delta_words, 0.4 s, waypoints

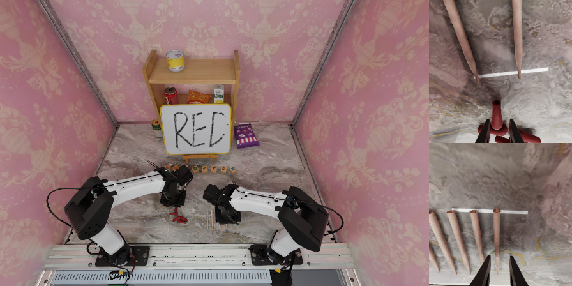R 51 849 251, 1 100 -1, 100 -1 3, 21. L -178 842 320, 1 100 0, 99 -1 -11, 22. Camera 874, 0 78 63, 100 1 0

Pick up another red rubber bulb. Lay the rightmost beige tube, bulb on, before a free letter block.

R left 1 down 14 near 2 tipaway 0 open 1 L left 4 down 22 near 4 tipnear 1 open 1
